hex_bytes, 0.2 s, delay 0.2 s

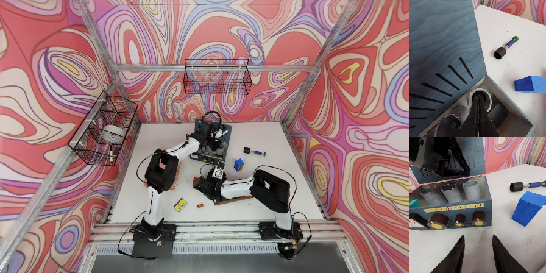R 75 811 423, 21 33 92, 95 15 -27, 41. L 92 755 573, 62 67 42, 56 0 -83, 0. Camera 886, 0 77 64, 100 0 0

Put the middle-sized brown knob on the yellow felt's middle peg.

80380E8AF7F78088048F07AF7FF86E800800800FFF
